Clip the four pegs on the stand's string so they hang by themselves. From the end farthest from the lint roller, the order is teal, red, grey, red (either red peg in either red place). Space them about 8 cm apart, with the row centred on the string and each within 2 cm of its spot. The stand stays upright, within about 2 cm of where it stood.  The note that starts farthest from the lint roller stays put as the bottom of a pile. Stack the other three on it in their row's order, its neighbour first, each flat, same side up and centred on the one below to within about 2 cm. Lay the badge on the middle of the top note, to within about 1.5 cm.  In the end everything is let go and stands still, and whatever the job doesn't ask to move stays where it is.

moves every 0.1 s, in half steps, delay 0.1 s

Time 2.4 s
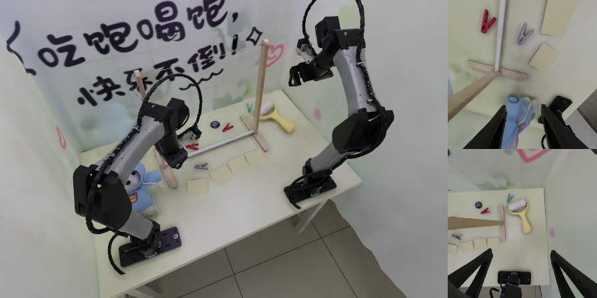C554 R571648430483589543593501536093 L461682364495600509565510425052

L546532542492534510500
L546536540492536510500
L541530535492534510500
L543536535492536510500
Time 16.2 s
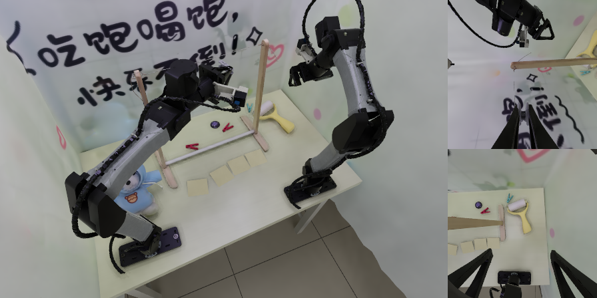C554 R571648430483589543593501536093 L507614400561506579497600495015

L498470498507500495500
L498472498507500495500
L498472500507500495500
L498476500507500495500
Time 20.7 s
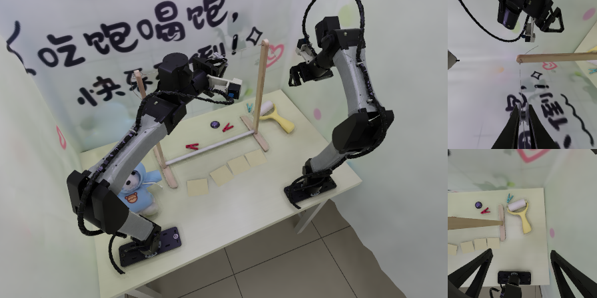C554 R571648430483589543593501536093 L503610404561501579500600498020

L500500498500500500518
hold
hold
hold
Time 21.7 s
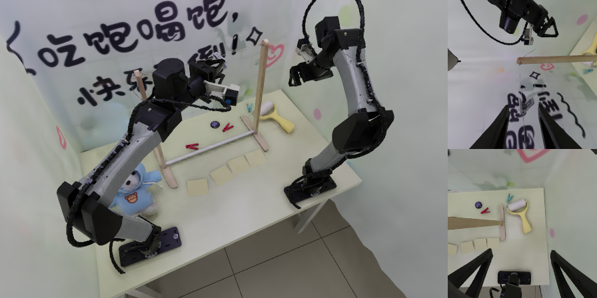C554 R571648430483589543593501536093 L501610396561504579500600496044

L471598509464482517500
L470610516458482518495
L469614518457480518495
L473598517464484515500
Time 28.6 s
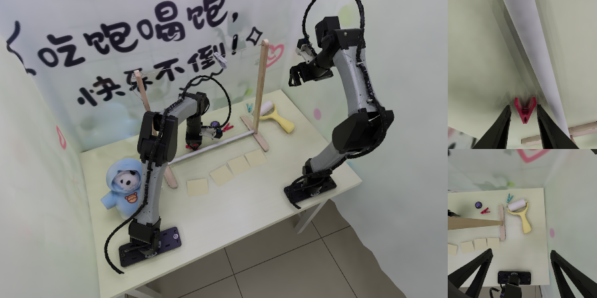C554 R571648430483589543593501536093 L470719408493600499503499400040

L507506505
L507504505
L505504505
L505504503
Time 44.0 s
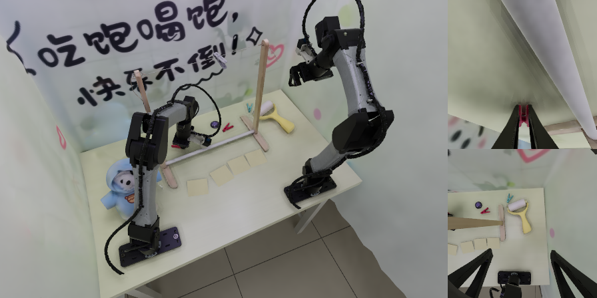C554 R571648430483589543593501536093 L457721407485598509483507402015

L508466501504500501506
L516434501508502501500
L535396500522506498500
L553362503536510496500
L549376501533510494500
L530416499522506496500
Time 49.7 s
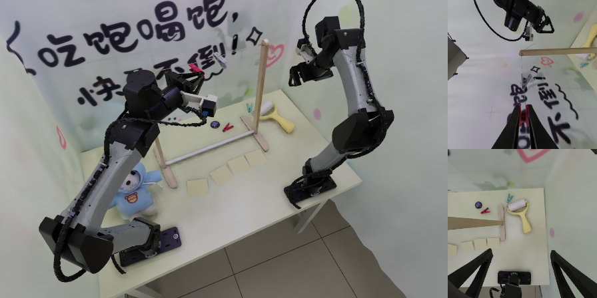C554 R571648430483589543593501536093 L488609388562500579500600500015

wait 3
L507504505
L512506508
L512506510
L514506512
L512504512
L511500514
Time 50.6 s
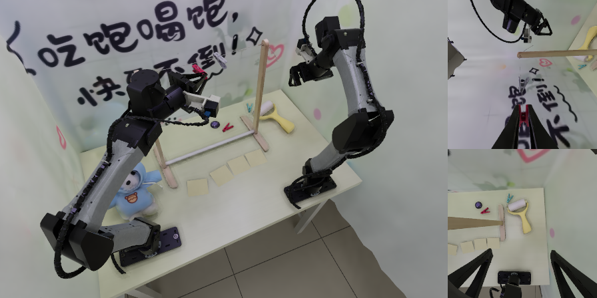C554 R571648430483589543593501536093 L490611388563501578500600498015

L502498514
L492496514
L492494510
L493494505
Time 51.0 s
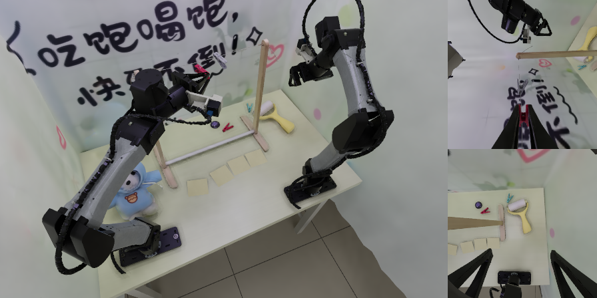C554 R571648430483589543593501536093 L491611390563502578500600498015

L495494505
L495496505
L495496505
L495496505
L495498505
L497498505
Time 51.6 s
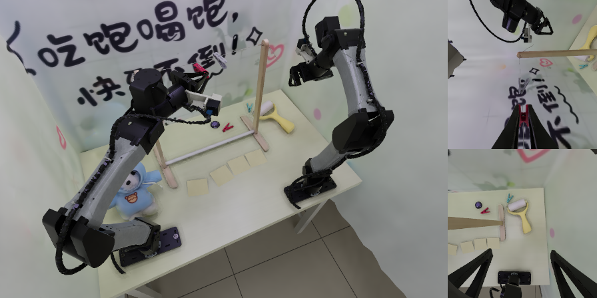C554 R571648430483589543593501536093 L491611390562501578500600499015

hold
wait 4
L496500503
L491500504
L487500506
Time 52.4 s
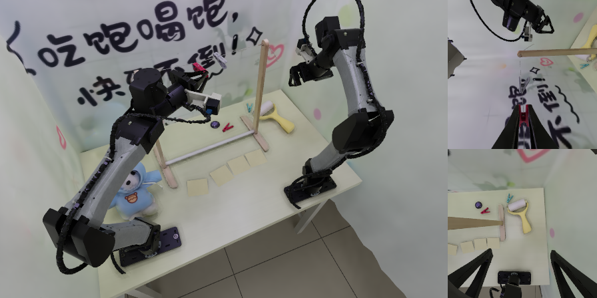C554 R571648430483589543593501536093 L490610391562500579500600499015

L487500506
L491500504
L492500503
L495500505
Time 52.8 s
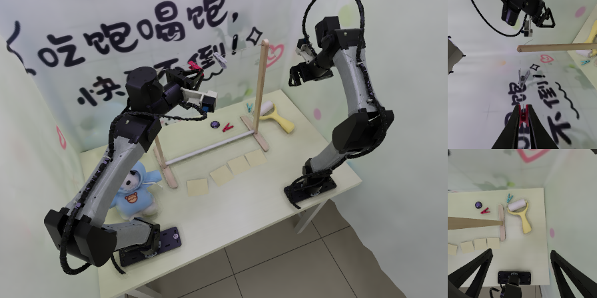C554 R571648430483589543593501536093 L487610392560501580500600499015

L497500507
L499500508
L501500508
L503500506
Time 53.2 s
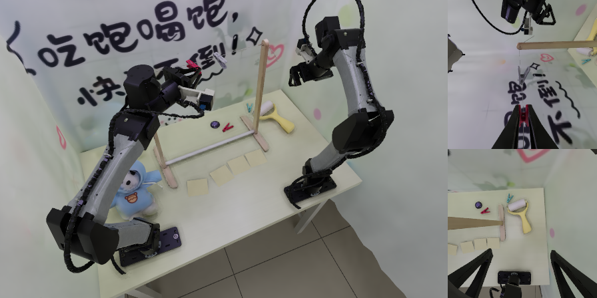C554 R571648430483589543593501536093 L485611394560501580500600499015

L504500501
L504500497
L504500497
L504500497
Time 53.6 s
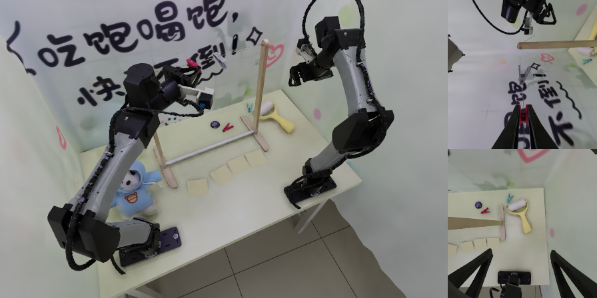C554 R571648430483589543593501536093 L485610395561500580500600500015

L504502497
L504502497
hold
hold
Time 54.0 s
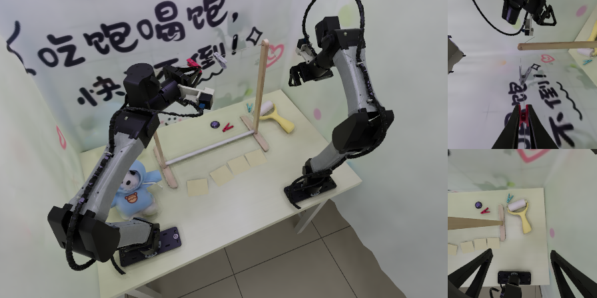C554 R571648430483589543593501536093 L486610395561500579500600500015

hold
hold
L500504500498500500530
L500502500498500500530
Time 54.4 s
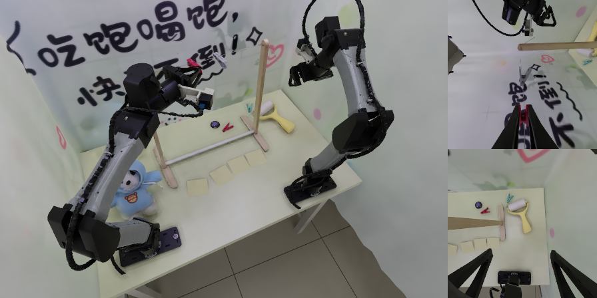C554 R571648430483589543593501536093 L486610395562500579500600500020

L500504500498500500518
hold
L500504500
hold
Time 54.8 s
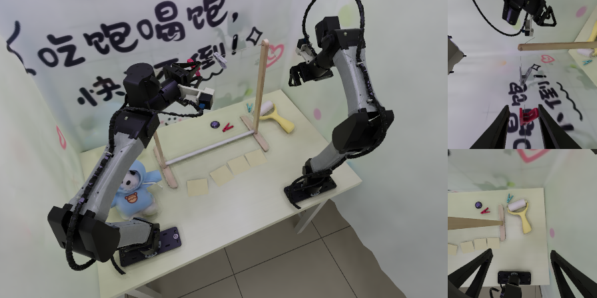C554 R571648430483589543593501536093 L486610395562500579500600500044

L497504482
L496502464
L491510449496498499500
L487520437492494499500
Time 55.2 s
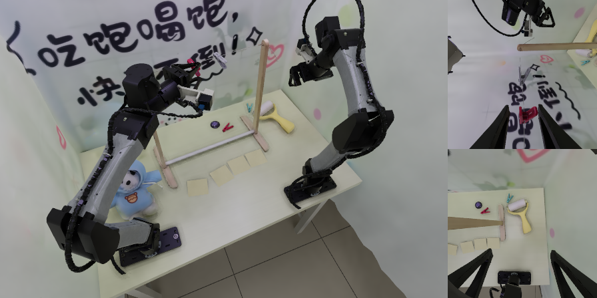C554 R571648430483589543593501536093 L485610393562501579500600499044

L489544449480490500500
L488566468469486499500
L485586486460480501540
L485598495456478502540
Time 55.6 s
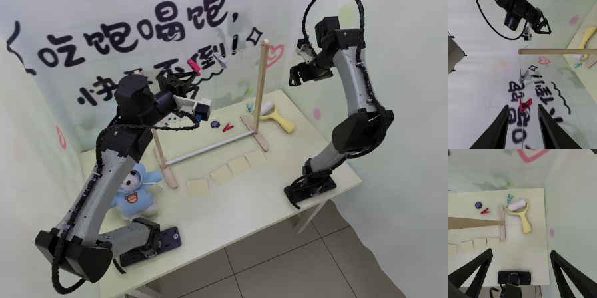C554 R571648430483589543593501536093 L484611383560504580502600494053

L485604497452476503527
L485606497449474501507
L486610499445472502500
L489614498444472504500
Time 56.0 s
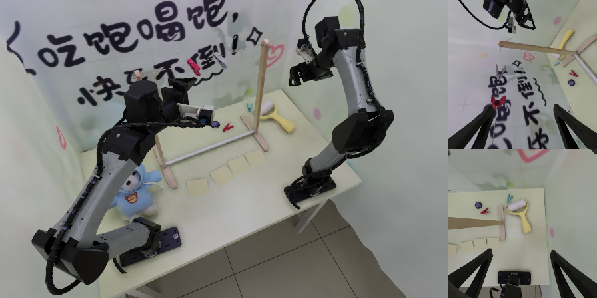C554 R571648430483589543593501536093 L483623382553522582504596472089

L494618501444472504500
L498612502444472506500
L502604502448472503500
L507598503450470505500
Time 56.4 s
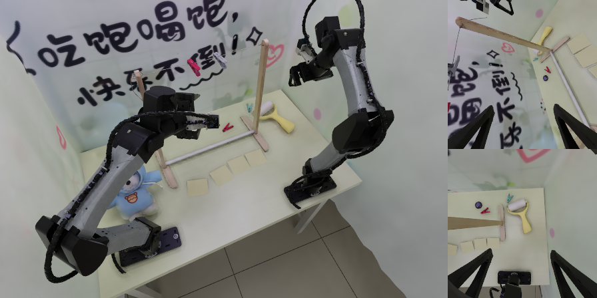C554 R571648430483589543593501536093 L484640382543546578506584447089

L510596500452470505500
L514592501454470504500
L506566499466476504500
L508566497468476504500
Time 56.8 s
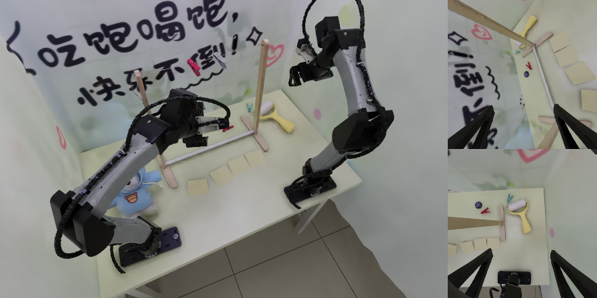C554 R571648430483589543593501536093 L488655383533566568512568428089

L509568494468474504500
L511558496474480505500
L511570494469478508500
L510574490467474508500
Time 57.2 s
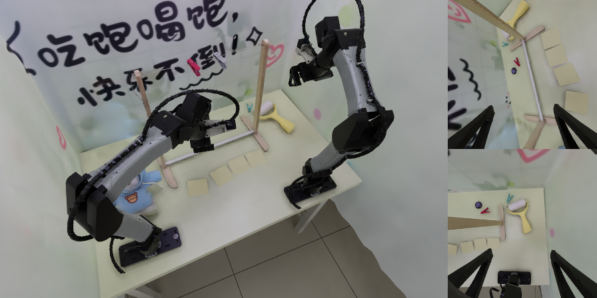C554 R571648430483589543593501536093 L490665383525577559518556419089

L508556490475480507500
L509566484471478507500
L509570480467474508500
L514580479459470511500
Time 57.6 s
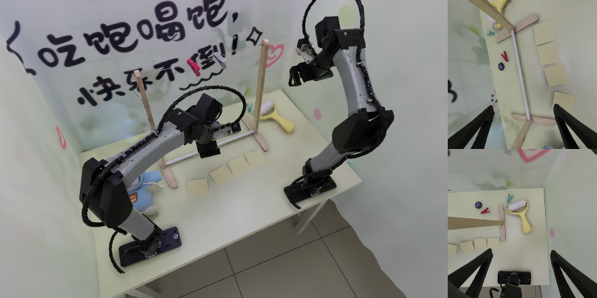C554 R571648430483589543593501536093 L492675382518586549526544414089

L518590474455470512500
L517590469453468513500
L518586462453468513500
L519580460455470512500
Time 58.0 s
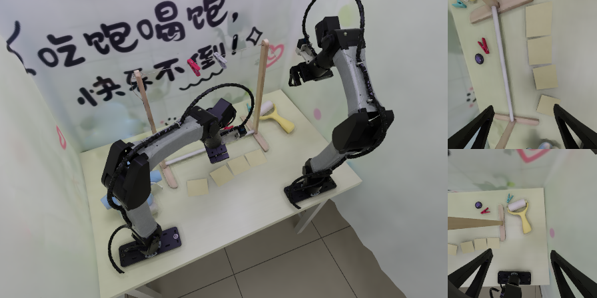C554 R571648430483589543593501536093 L496688381507595531538527411089

L519572458459472509500
L515562459465476508500
L510552464471482507500
L507542470479488506500
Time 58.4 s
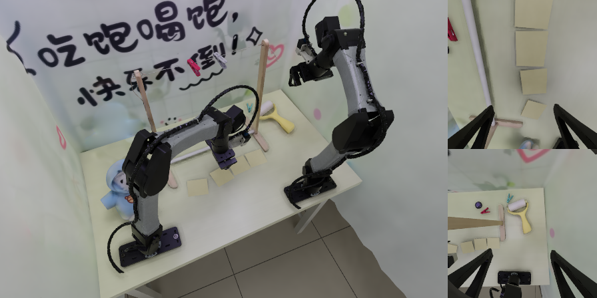C554 R571648430483589543593501536093 L500699378500599514550512414089

L503538473483492507500
L502532475485496507500
L502530475487498506500
L500530478487498506500
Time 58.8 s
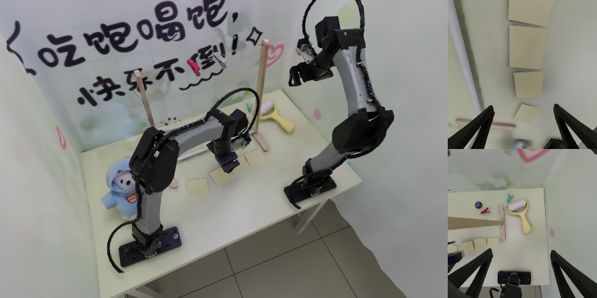C554 R571648430483589543593501536093 L502703376499600508554507416089

L500528480487498506500
L500528480487498506500
L501526482489500506500
L501518482491502506500
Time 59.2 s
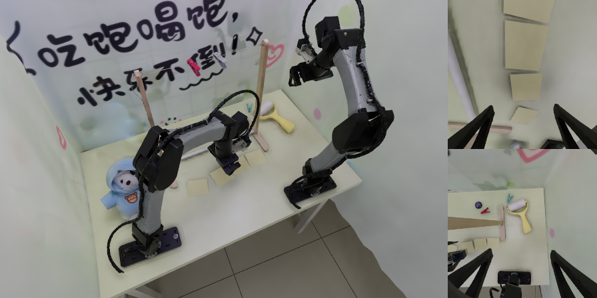C554 R571648430483589543593501536093 L502706375498600505557505418089

L499512484493502505500
L499510484495504505500
L497510484495504505500
L495510485495504505500
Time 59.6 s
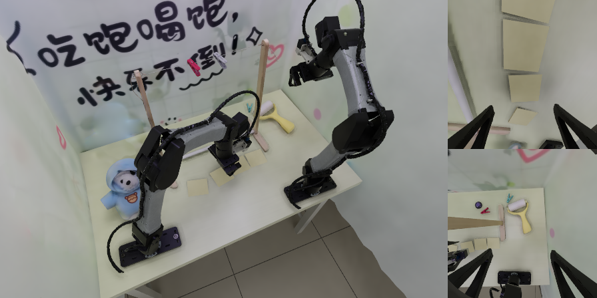C554 R571648430483589543593501536093 L503707375498600504557504418089

L495510485493504505500
L496510487495504505500
L496510489494502503500
L494506491
L495504493
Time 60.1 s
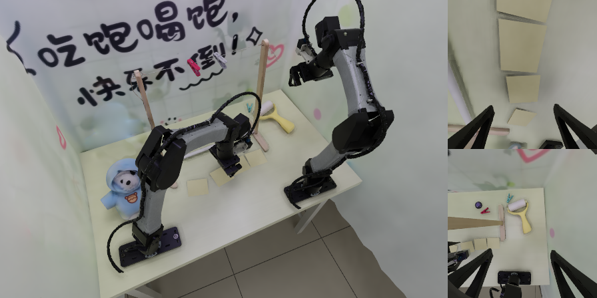C554 R571648430483589543593501536093 L503708374498600503557504418089

L493504493
L495504495
L495504497
L496502499
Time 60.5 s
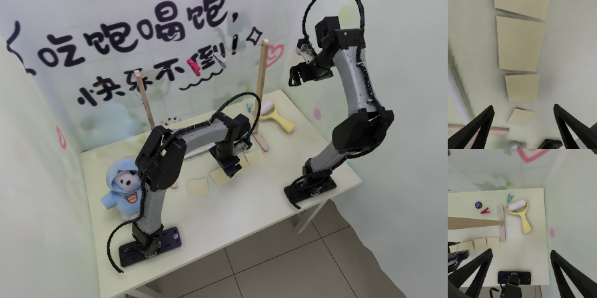C554 R571648430483589543593501536093 L503708374497600502556503418089

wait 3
L492524499
L486540501500498502500
L488542502
L498536513506496497500
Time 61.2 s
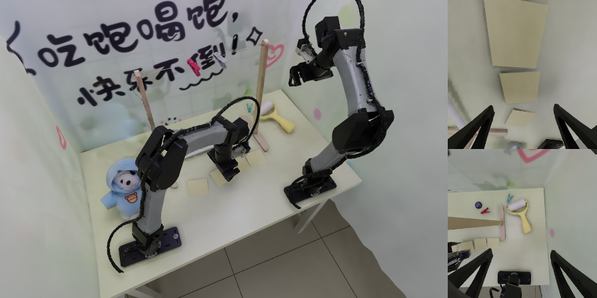C554 R571648430483589543593501536093 L501712371495600499556502417089

L506530519507496495500
L506528519507498495500
L506524519506498497500
L505520517506498497500
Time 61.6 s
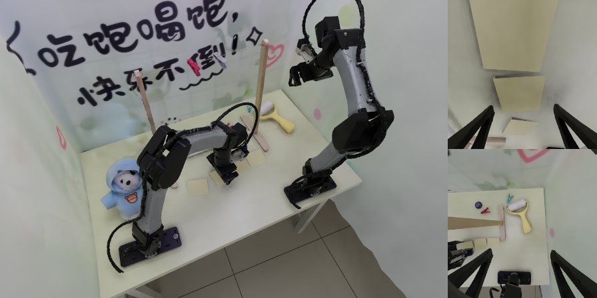C554 R571648430483589543593501536093 L500717371495600499556502417089

L505518515506498497500
L502514514506498497500
L502516514506498497500
L504516513506498497500
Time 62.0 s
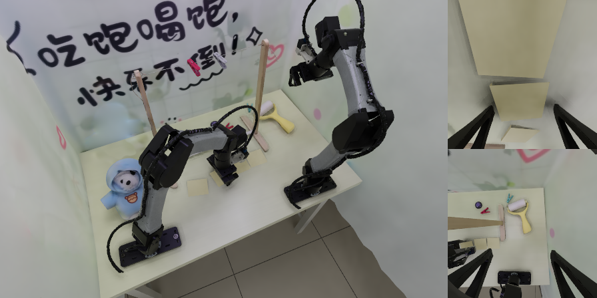C554 R571648430483589543593501536093 L500720372495600500556502417089

L502512514
L500510510
L500510510
L502510510
